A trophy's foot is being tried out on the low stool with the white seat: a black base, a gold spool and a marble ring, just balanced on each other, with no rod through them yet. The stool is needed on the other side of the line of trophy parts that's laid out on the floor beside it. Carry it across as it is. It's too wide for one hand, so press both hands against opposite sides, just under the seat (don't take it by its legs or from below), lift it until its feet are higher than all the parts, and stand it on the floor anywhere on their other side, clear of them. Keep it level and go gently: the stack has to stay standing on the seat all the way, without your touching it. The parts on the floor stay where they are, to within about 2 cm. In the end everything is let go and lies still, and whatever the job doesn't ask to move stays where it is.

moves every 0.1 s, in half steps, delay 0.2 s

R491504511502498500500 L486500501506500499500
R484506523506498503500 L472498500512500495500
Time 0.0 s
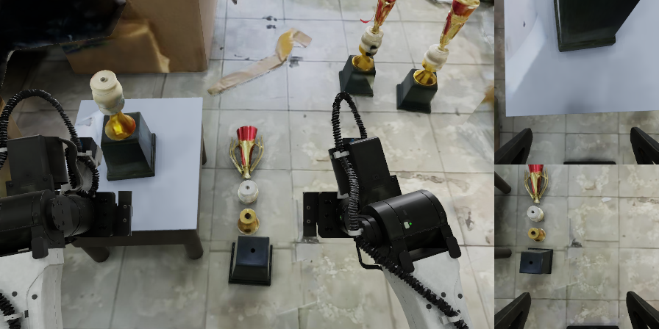C558 R543655323501588547600499500094 L443656323501588547600499499094

R465514551512496505500 L439496505525500494500
R447520574516492505500 L419484511541504493500
R432522594521492508500 L403474530548510500500
R427520606527492510500 L397468553552518506500
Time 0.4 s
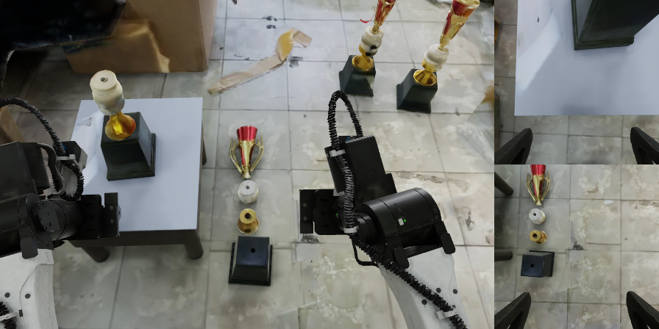C558 R541657326500587549600499501094 L435658323500587550600497505094

R426516610531494513500 L402472584543524510500
R426512612533494513500 L403484606533524509500
R424510614535494513500 L413494625524522506500
R424510614535494513500 L418484633521518508500
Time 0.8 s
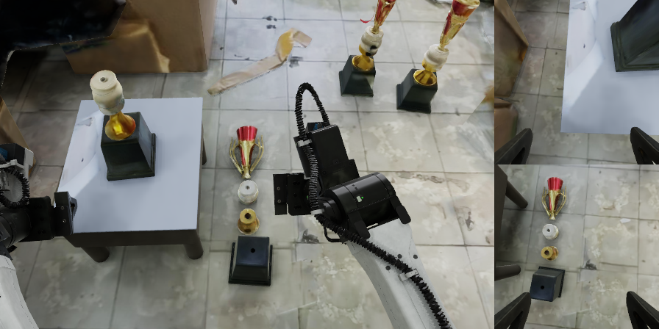C558 R531663340494583555600502508094 L416657328499577564600496505094

R424510614537494513500 L432482637521514508500
R424506616537494513500 L444490640520512504500
R422506614539494513500 L458508641520512498500
R422504614539492513500 L469518646523512492500
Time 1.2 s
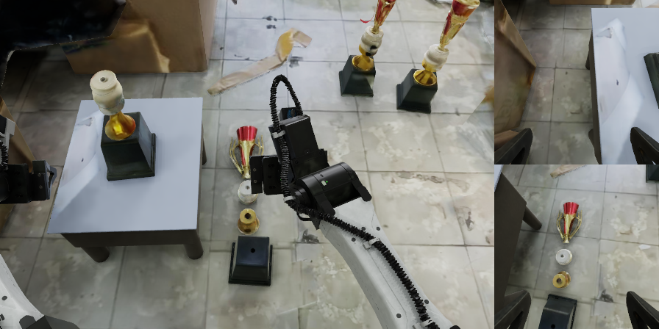C558 R520668355488576564599505512094 L401661348502574567600498500094

R424502608539492513500 L474526634529514486500
R427500604539492513500 L473528624536514483500
R432496592537492511500 L478522596540518483500
R437490581535492511500 L481512579544520484500
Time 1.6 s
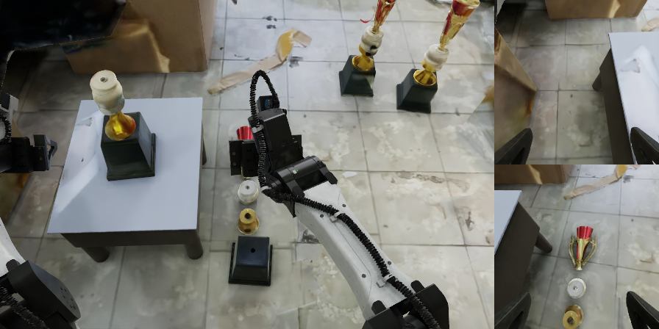C558 R509673370482566573598509516094 L394670368507570571600494496094

R450482564529494511500 L491500555539518487500
R461474551527496508500 L491502533531516489500
R473468536521496508500 L492502519521510490500
R478464524520496506500 L497502514515508493500
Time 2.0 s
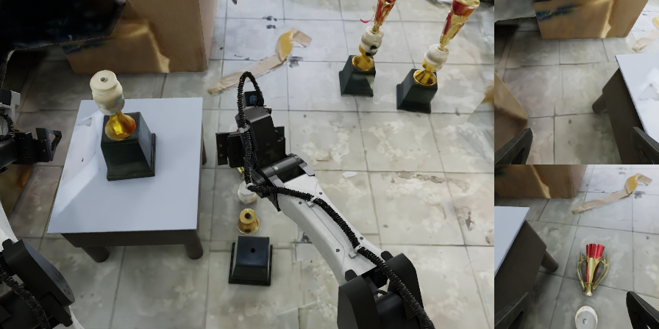C558 R502678380478559578597510520094 L392674379516557580599490487094

R482466519516496505500 L499504508509506493500
R485470515514498505500 L501506506507506493500
R485474513512498503500 L500508504505504492500
R485476513510498503500 L500510504503504492500
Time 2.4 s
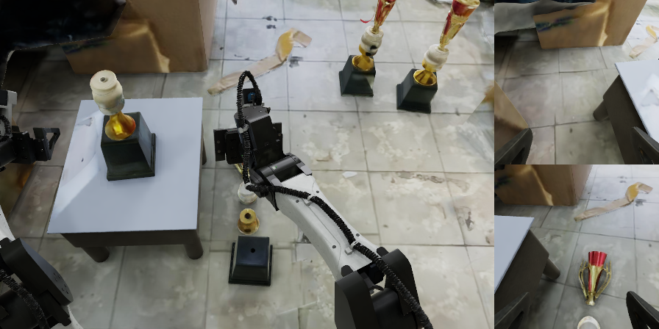C558 R501677382477555580597511521094 L392673380519552583598490484094

R485478511510498503500 L500512502503504492500
R487478511510498503500 L500512502501504492500
R487478511510498503500 L500512502501504492500
R487478513510498503500 L498512502501502494500
R487478513510498503500 L498512502501502494500
R487478511510498503500 L498510502503502494500
R487478513510498503500 L500512502501502494500
R487478513510498503500 L498512502501502494500
R487478511510498503500 L500510500501504494500
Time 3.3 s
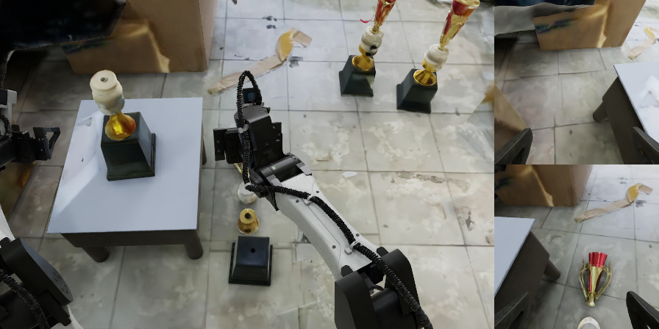C558 R501677382477555580597511521094 L392673381519551584598490484094

R487478513510498503500 L500510500501504494500
R487478513510498503500 L500510500501502494500
R487478513510498503500 L500510500501502494500
R487478511510498503500 L500510500501504494500
R487478511510498503500 L500510500501504494500
R487478511508498503500 L500510500501504494500
R487482509508498503500 L500512500501502492500
R489482509508498503500 L500510500501502492500
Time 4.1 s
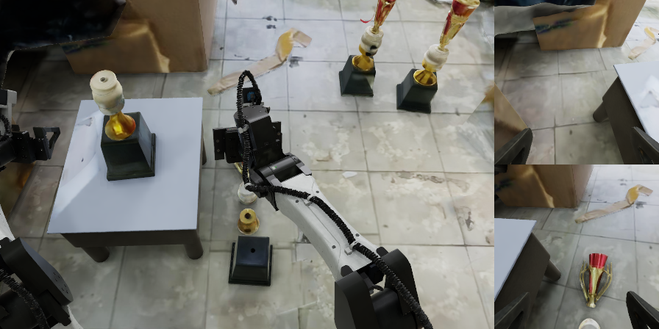C558 R501676382476554581597511521094 L392673381519551584598490484094

R489482509508498503500 L498510500501502494500
R489482509508498503500 L498510500501502494500
R489482509506498503500 L498512500
R489484509506498503500 L498512500
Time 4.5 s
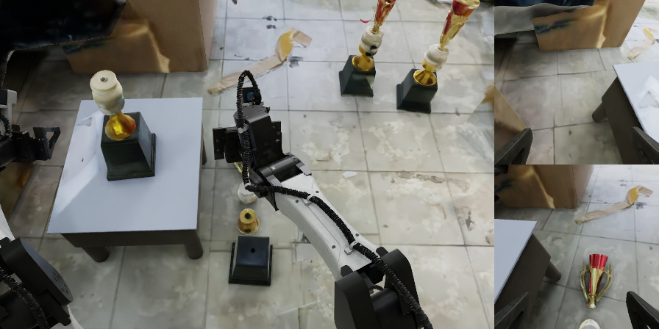C558 R500676382476553581597511521094 L392673381520551584598489483094

R487498509506498501500 L498520500503502494500
R487514507506498501500 L498530500503504494500
R487538507506498501500 L496554498503502494500
R490564503 L496566500
R492588501 L496582500
R492592503 L494584503
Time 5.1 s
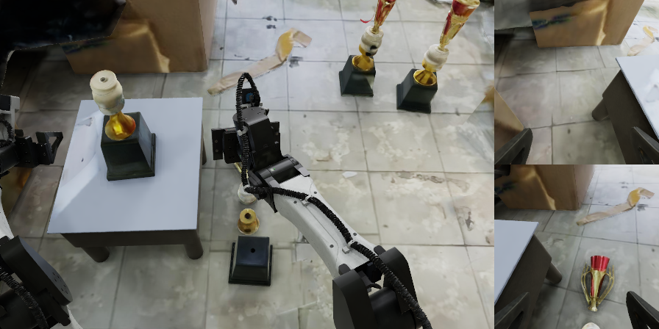C558 R500678383475552582597511522094 L392679380521551583598487483094

R490582505506500501500 L495580508506502501500
R487570507510500503500 L497580510506502501500
R475546508512500503500 L511552511508502503500
R467530509512502503500 L525524512510500505500
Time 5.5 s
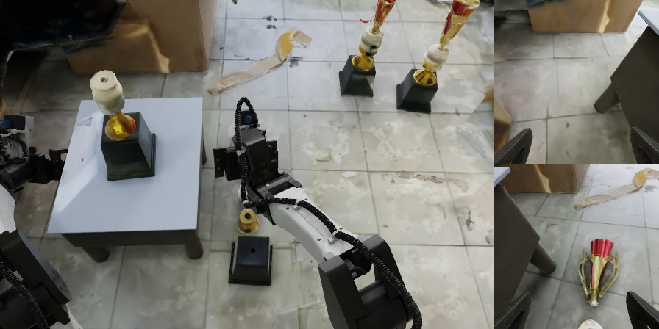C558 R499696382476555580597510522094 L393695379522552582598486483094

R461506511510504503500 L535494513511500507500
R461492511508506503500 L539472513511500507500
R459484509508504505500 L547458514511502507500
R453474510509502509500 L549448512512504505500
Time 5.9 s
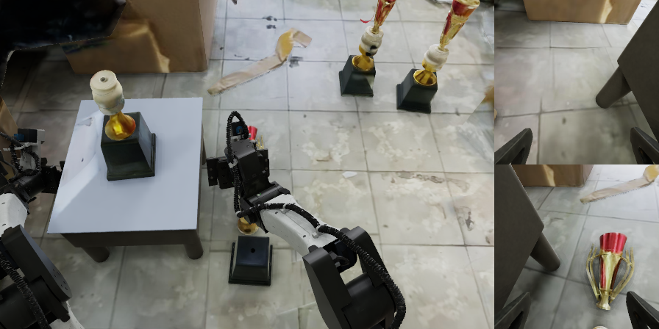C558 R494702381474554580596509525094 L396703379522552582597484483094

R438470499507494513500 L563446511510510501500
R413466486509484517500 L593454510509520493500
R374458469508470521500 L632458507506532482500
R336448450510456525500 L672458507504542474500
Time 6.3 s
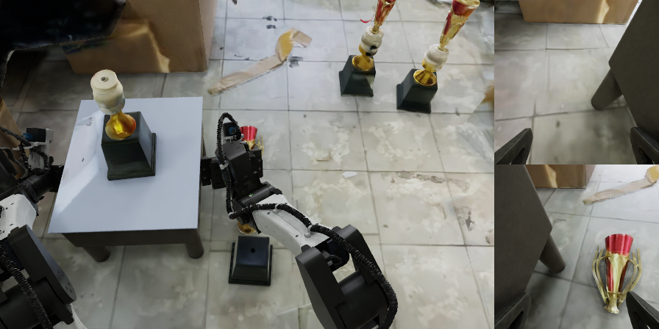C558 R491701382475553581597510523094 L398702379521552583598487484094

R310426441515448531500 L694450505505550470500
R287404429521440538500 L718438505505558466500
R281380429526438542500 L724428507509562465500
R275358430530436549500 L728414508513566465500
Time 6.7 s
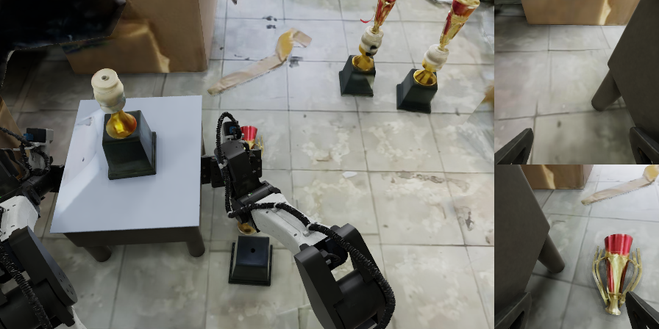C558 R491701382476553581597511521092 L398701379518551584598489485092

R277330429536436551500 L728402508513566463500
R279302429541436556500 L730394508513566463500
R286280425541434556500 L732382508513566463500
R292260422543432558500 L734372508513566463500
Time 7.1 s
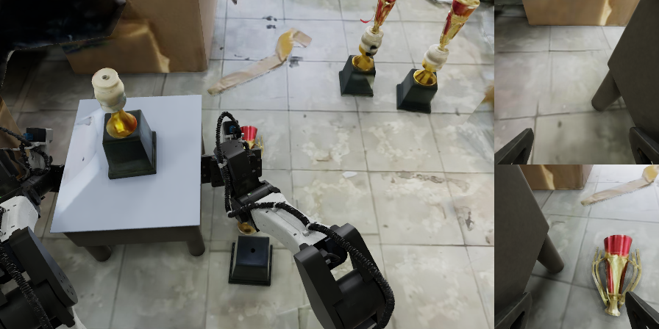C558 R491701383477553582597510521092 L398701379518551584598489486092

R298248418541430556500 L738362507513568463500
R305236415541430556500 L742354507511568463500
R309232411540428554500 L745348503511568461500
R311234409540428554500 L747346501511568463500
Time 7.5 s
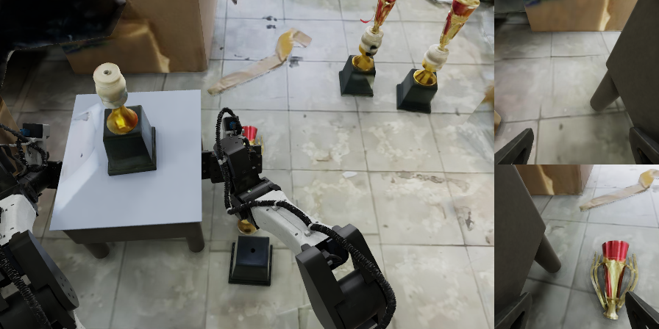C558 R492697384478551583597510520092 L398696379517550585599490486092

R313240408538426553500 L745348495511568463500
R313248406536424551500 L746350491509568463500
R313252406534424551500 L746350489509566465500
R314256404534424551500 L744346487509566465500
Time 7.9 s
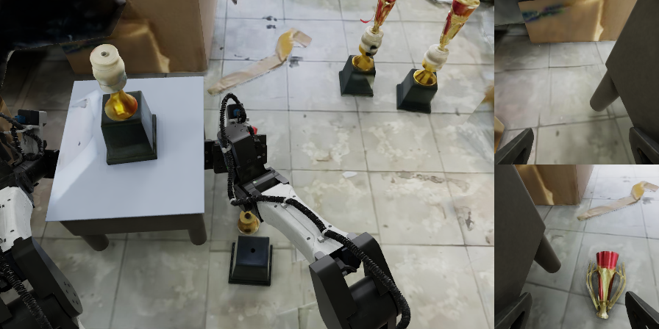C558 R494687384478550584598510519092 L401686380518549585598490485092

R314260402534424551500 L742346483509566465500
R312266399532424551500 L743348481511566467500
R310278399532424549500 L737360480511564467500
R308290399532424549500 L735370480511564467500
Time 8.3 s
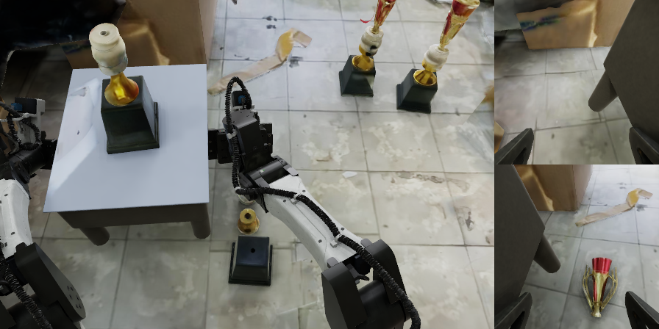C558 R497678385479551583598509519092 L404677380520549585598489484092

R304306399532424551500 L730382482511564469500
R300314398534424551500 L728390484511564469500
R298316400534424553500 L724390483513564469500
R298316400534424553500 L724390485513564469500
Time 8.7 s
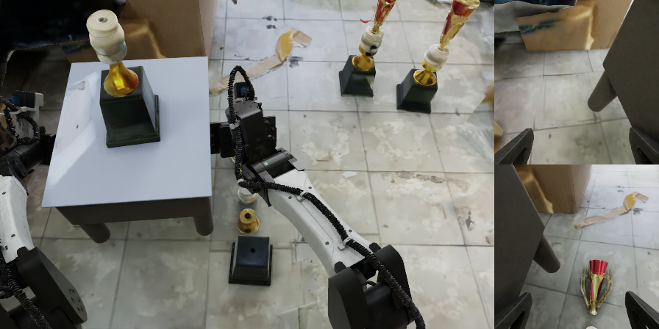C558 R498674385479552583598509519092 L405674380520549585598487484092

R298316400534424553500 L724388485515564469500
R298316402536424553500 L724388485515564469500
R296316402536424553500 L724388485515564469500
R298316402536426553500 L724388485515564469500
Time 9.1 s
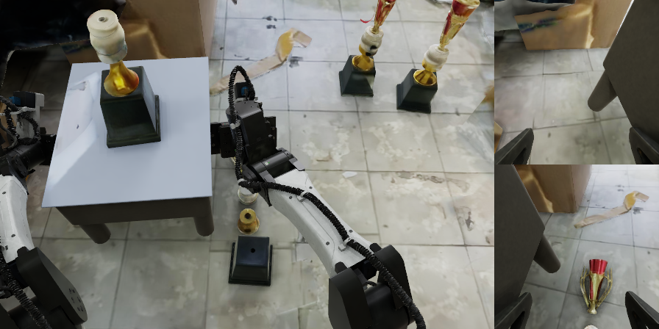C558 R499674385479552583598509520092 L406674380520550584598487484092

R306310403536426553500 L728382486515564469500
R314306404534426551500 L734376484515564471500
R334298405534426551500 L749364481517564471500
R351292409534428549500 L759356478517564471500
R369306410532428547500 L771362475517562471500
R381326411530430543500 L775374474517562471500
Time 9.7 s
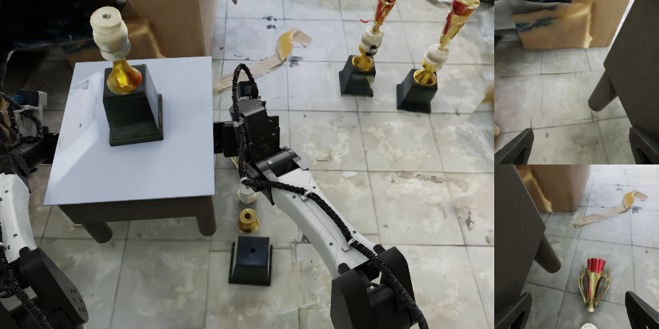C558 R501673384479553582598509519092 L408673380521551584598487483092

R385336416532430543500 L777386472518562473500
R385352418532428543500 L773402471518562475500
R382364422532428543500 L771412471518562475500
R380366425535426541500 L769410471520562478500
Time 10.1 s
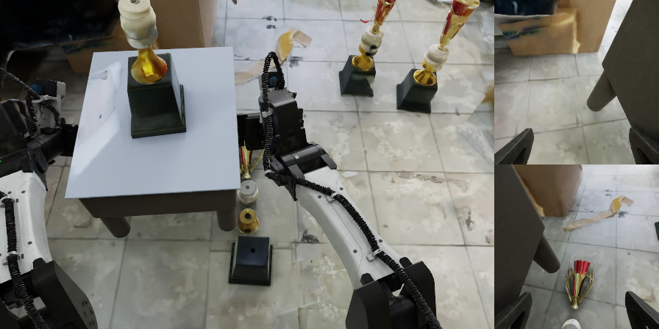C558 R513667384481552583598508518092 L420667380523550584597487482092

R380362429537426541500 L768402469522560478500
R377356433539426541500 L764390467526560478500
R377352437541426540500 L762384466528560476500
R375352439541424540500 L760382464530560477500
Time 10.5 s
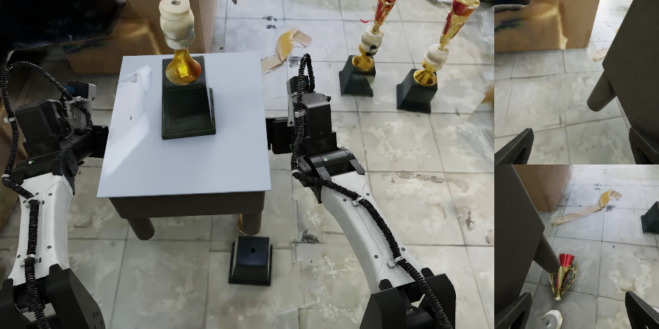C558 R527669383482555582598508516092 L434670381524552582597486480092

R375358439539424537500 L760384462530560477500
R375364441537424537500 L760384460530560475500
R375370441535424535500 L761384458530560475500
R375374441533422535500 L759382458530560475500
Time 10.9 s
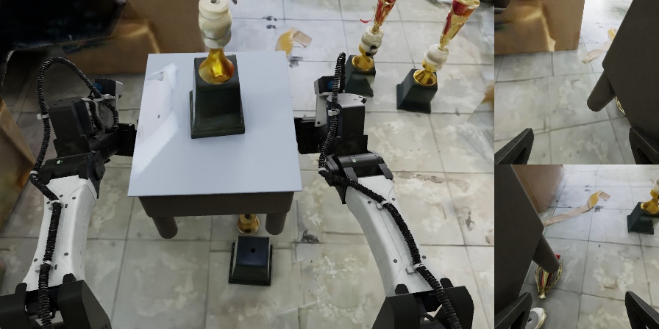C558 R539669382484554583599508514092 L446669381525552582597486479092

R373378441531422535500 L759380456530560473500
R371382441531422535500 L759382454530560473500
R370388445527422534500 L759386456531560471500
R370394451525424534500 L760388460529560470500
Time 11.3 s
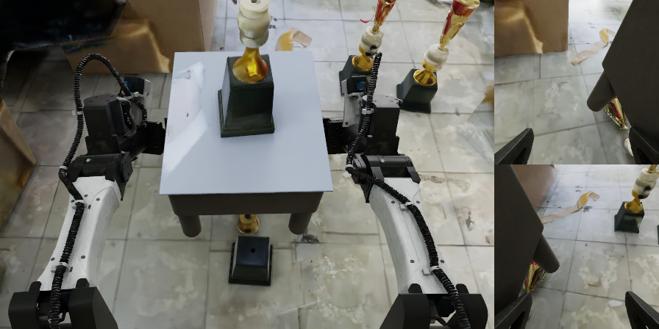C558 R552669382484554583599509513092 L459668382525552582597487478092

R369400459523424534500 L762390464529560468500
R371408465521424534500 L764394467529560468500
R370414471519424534500 L766394469529560466500
R370418477517424534500 L768394469529560466500
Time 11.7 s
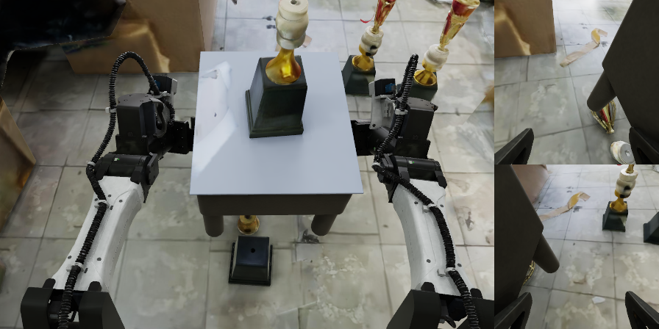C558 R565669381485553583599509512092 L472668382526551582597488477092

R369420483517424536500 L768392463527558466500
R369420483517424536500 L771388457527558464500
R369418481517424538500 L771386451527558464500
R367416481517424538500 L772388445525558464500
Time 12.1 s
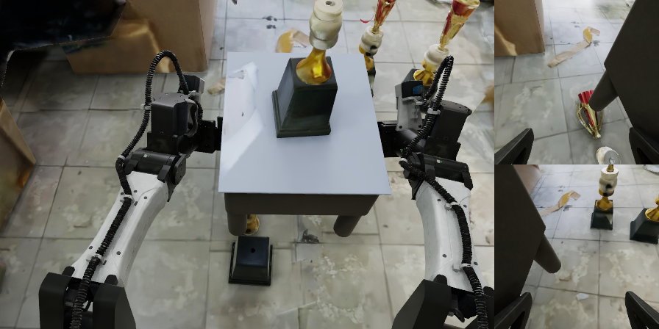C558 R578670381486554583599510511092 L484669384527552581596488476092

R365418482517426538500 L770388441523558462500
R365422482515426537500 L771392435523558462500
R365424484515426539500 L773394431521558462500
R365424488515428539500 L775394427522558460500
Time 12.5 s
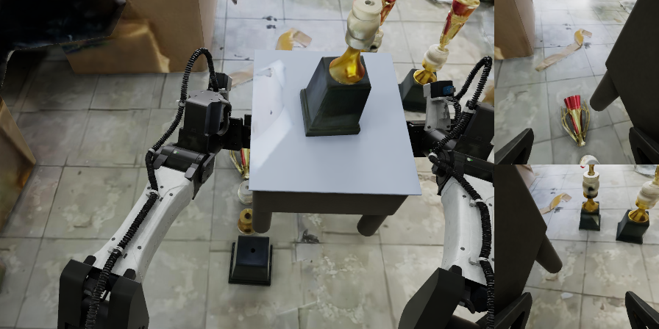C558 R590669380486553584599510510092 L497669385527551582596488476092

R364426490515428539500 L776394423522560460500
R362426492513430541500 L774394419522560460500
R358436496515430539500 L774394417524560456500
R356446500517430540500 L774394417528560454500
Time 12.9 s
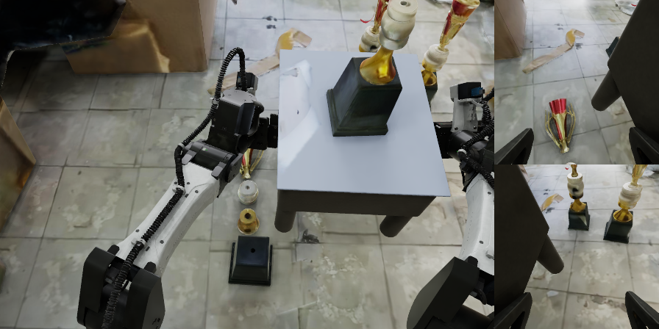C558 R603669380486552584599510510092 L510669386527551581596489475092

R349474501514430541500 L767422413526560454500
R347496509514430541500 L763442412524560454500
R338506512514432541500 L757448412526560452500
R332512514514434541500 L751452411528560450500
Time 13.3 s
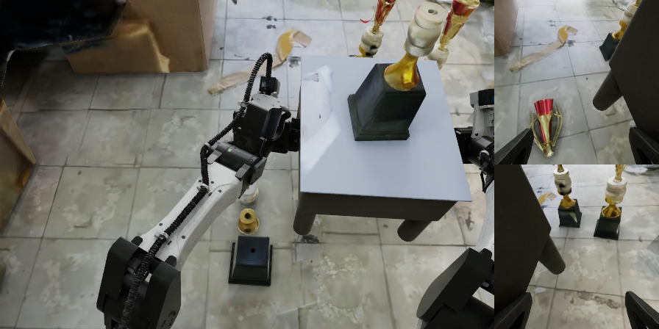C558 R613674379486553584599511510092 L520674386527553581596489475092

R322516513514434543500 L741452408528560450500
R316516514514434543500 L737446410528560450500
R310506516516434544500 L730434411531560448500
R308498518516436544500 L728422411533560447500
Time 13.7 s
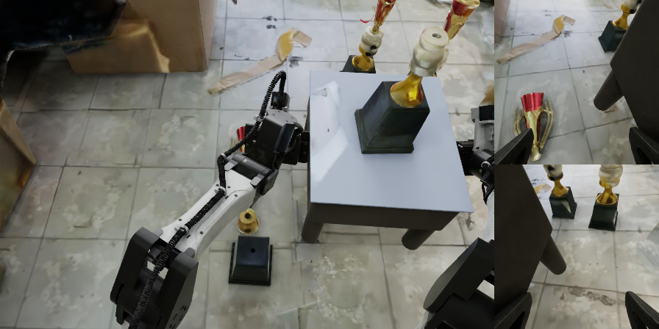C558 R618685378485554583599512510092 L525685386526554580596490476092

R306484517516436542500 L726406411533562447500
R306474517514436543500 L726392411533562447500
R306466517514436543500 L727380409533564447500
R306462515512436543500 L727374409533564447500
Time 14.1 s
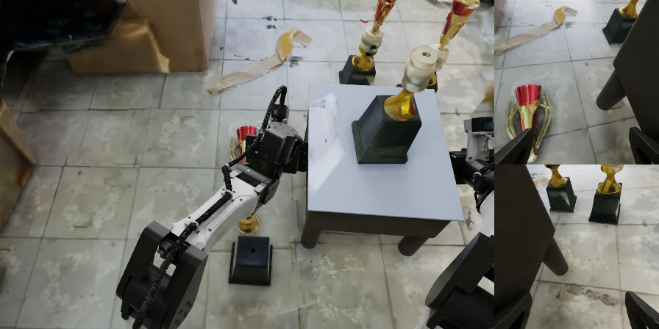C558 R618692378484553583599512511092 L525694386524555580597490477092

R306462513512438543500 L727374407531564448500
R306464513510438543500 L725374407531564448500
R306464511510438545500 L727374407531564448500
R306464511508438545500 L727374407531564448500
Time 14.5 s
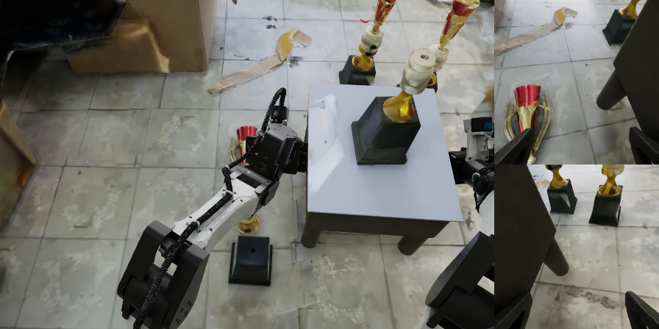C558 R618692379484551584599511512092 L525694386525554581597490477092

R306464511508438545500 L725374407531564448500
R306464511508438545500 L727374407531564448500
R306476511508438545500 L727382407530564450500
R306486511508438547500 L725390407530564450500
R306498511508438547500 L727398407532566453500
R306504511508440549500 L727404407532566453500
R306502511508440549500 L727402409532566453500
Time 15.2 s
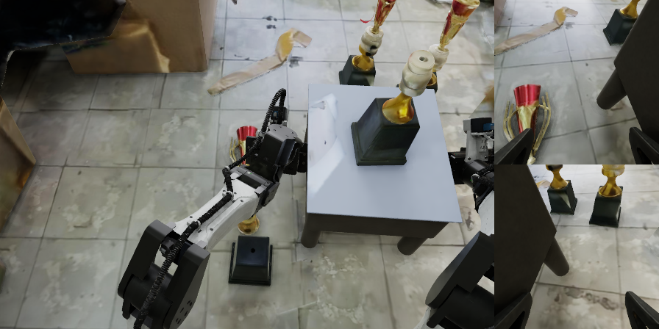C558 R618693379483551584599511513092 L525696386524554581597490477092

R306496511508440549500 L729394409532566453500
R308486514508440549500 L728386411534566453500
R308482514508440549500 L728384411534566453500
R308490510504440549500 L727402407530566458500
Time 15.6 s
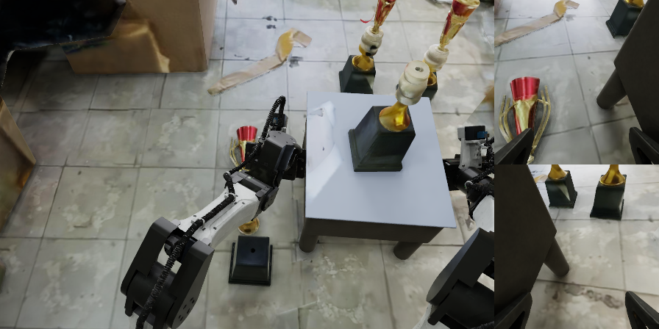C558 R617699379483551584598513512092 L525701386524555580597491478092

R309500506500442548500 L721426405523566464500
R319512502496446546500 L705448405515562469500
R329522499492450543500 L687474408508560477500
R359514502493458536500 L655466425510550479500
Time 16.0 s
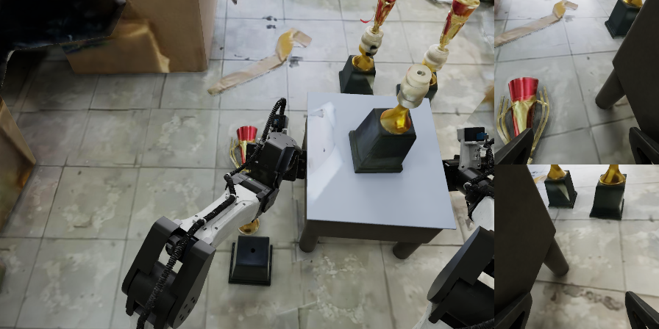C558 R618701379482550585598513513092 L525701386524554581597491477092

R391508505495466530500 L625458443512540479500
R425502506498476520500 L588458457512530483500
R461494505499484512500 L552458474511520485500
R492492501499492508500 L517456483511512489500
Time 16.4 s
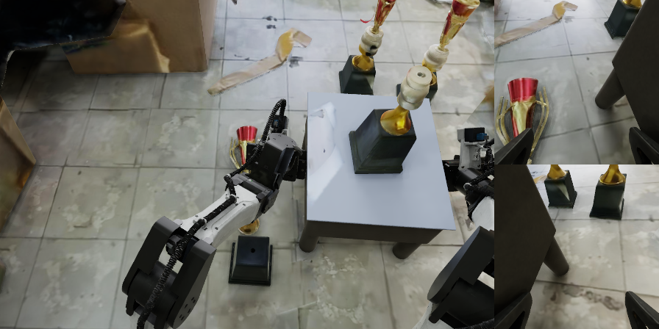C558 R618701379482550585598513513092 L525701386525553581597491477092

R524488500500498502500 L483452492511504491500
R540484497 L464440495511504493500
R551484494 L448424503513502493500
R547474488497496506500 L449392510515502493500
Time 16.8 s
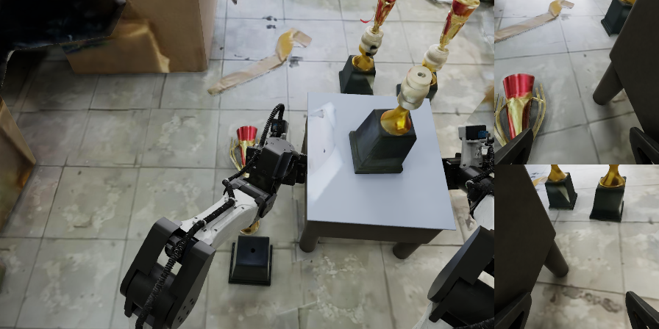C558 R619699380482550585598512514093 L525703384527554580596489474093

R531464485495496510500 L457374510514502495500
R507434485497494508500 L478370502512504497500
R489410485499492506500 L492370497510504499500
R481418486497492506500 L500388498508502499500
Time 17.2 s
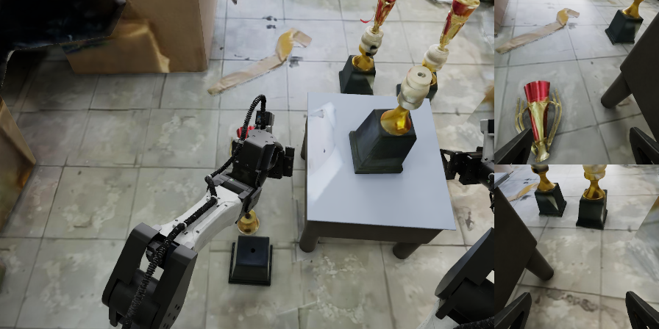C558 R628692380485549586599509512093 L518695385528551581596488475093

R477422488497494506500 L498410496504500500500
R475446490495496508500 L498442496500498502500
R477468492495496510500 L498464496
R481476490495498508500 L498468496
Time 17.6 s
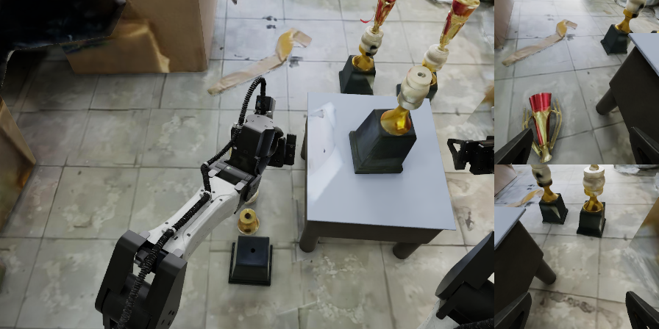C558 R629683381484549586599509513093 L518685386529551581596488474093

R483478492497498506500 L498468498
R483476492499498506500 L500466500
R484476495 L500464502
R484476495 L500464502
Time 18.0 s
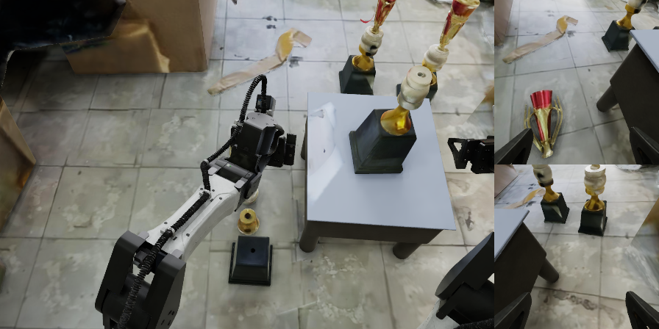C558 R628683380484551585599511513093 L518685385528553580596488474093

R484476495 L500462502
R484476495 L500462502
R484476495 L500462502
R484476495 L502462502506498499500
R486476495 L502462502506498499500
R488474497 L500464502506498499500
R490472497 L498468502506498499500
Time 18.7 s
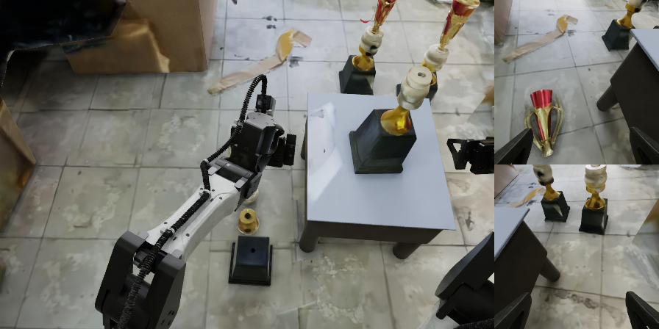C558 R628683380483551584598512512093 L518685385528553580596489474093

R492472497 L498470502
R492472499 L498470502506498499500
R492472499 L498470502506498499500
R492472499504496498500 L498470502
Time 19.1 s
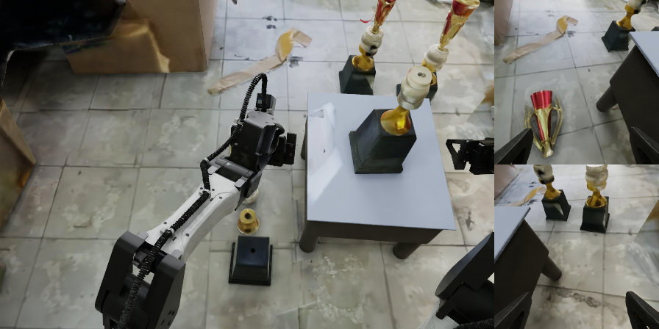C558 R627683379482552584598514512093 L518684385528553580596488474093

R492472499 L498470502
R492472499506498499500 L498470502
R492478499 L500470502
R492480499 L498472502
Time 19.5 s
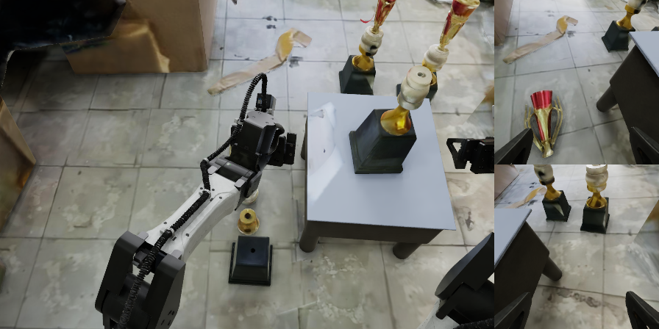C558 R627682379482552584598514512093 L518684385528553580596488474093

R492480499 L498476500
R494480497 L496480500
R494480497 L496482500
R492480497 L496480500
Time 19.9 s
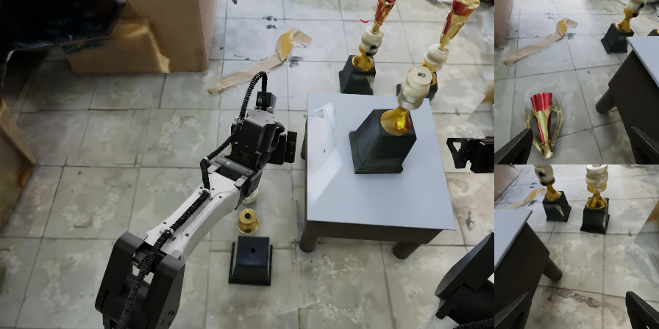C558 R627682380482552584598513512093 L518683386528552580596488474093

R492480497 L496480500
R494480497 L494480499
R494482497 L496480500
R494482499 L496480500
R494482497 L496480500
R494482497 L496480500
R494482497 L496480500
R494482497 L496482500
R494482497 L496484500
R494484499 L498492500
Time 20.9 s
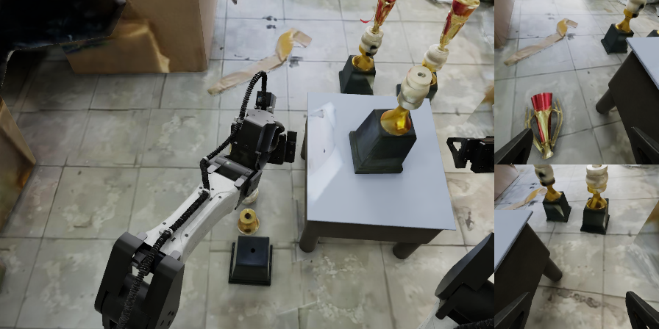C558 R627682380482552584598513512093 L518682386528552581596488474093

R496492500 L498498502
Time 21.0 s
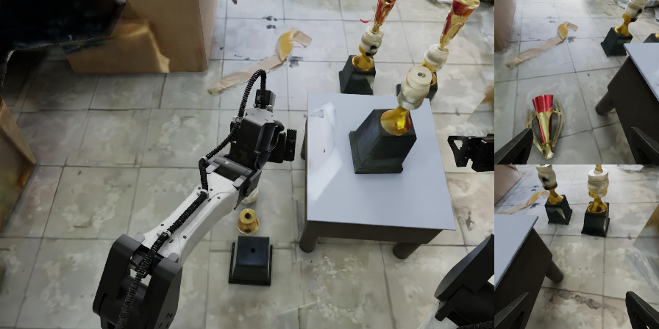C558 R627680379482551584598513513093 L518681385528551581596488474093

done
